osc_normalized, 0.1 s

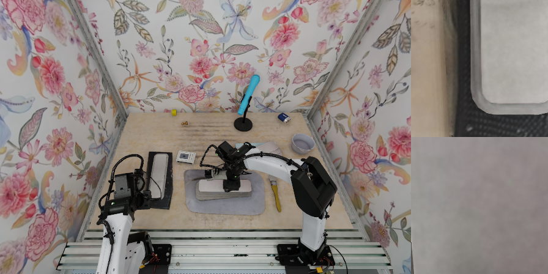R 268 -22 52, 0 18 -98, 100 -2 0, 57. L 191 328 93, 49 2 -87, 2 -100 -1, 39. Camera -124 67 863, 64 1 -77, 0 -100 -1

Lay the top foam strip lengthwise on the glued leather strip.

[-0.006, 0.005, -0.028, 0.000, 0.000, 0.000, -0.14, 0.000, 0.000, 0.000, 0.000, 0.000, 0.000, 0.16]
